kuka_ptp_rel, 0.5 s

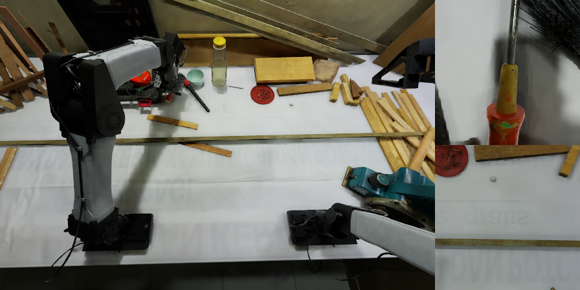R joints -13 76 96 -81 -6 -13, 281 -356 322, 48 -1 -88, 1 -100 1, 95. L joints -17 143 118 -54 -15 -6, 516 199 21, 26 20 -95, -14 -96 -24, 49. Camera 63 10 539, 36 -1 -93, -2 -100 0

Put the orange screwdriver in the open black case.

L: PTP_REL {A1 0.05, A2 -0.10, A3 0.43, A4 -0.62, A5 0.22, A6 0.01}
L: GRIP(6.4)
